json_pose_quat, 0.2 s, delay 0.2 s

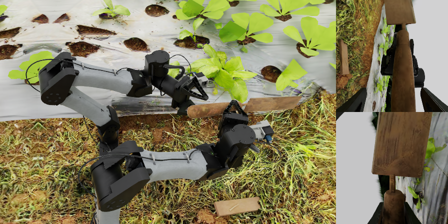R 414 91 279, 27 96 -7, -7 -5 -100, 30. L 324 111 269, 71 -70 -4, 10 6 99, 79. Camera 170 -381 934, 6 58 -81, 99 -10 0
{"right": {"position": [0.414, 0.091, 0.279], "rotation": [0.679, -0.721, 0.121, -0.073], "gripper": 0.030}, "left": {"position": [0.324, 0.111, 0.269], "rotation": [0.654, 0.647, 0.316, 0.233], "gripper": 0.079}}

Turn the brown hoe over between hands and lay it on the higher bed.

{"right": {"position": [0.413, 0.090, 0.295], "rotation": [0.684, -0.717, 0.098, -0.091], "gripper": 0.000}, "left": {"position": [0.362, 0.087, 0.284], "rotation": [0.644, 0.652, 0.307, 0.256], "gripper": 0.078}}
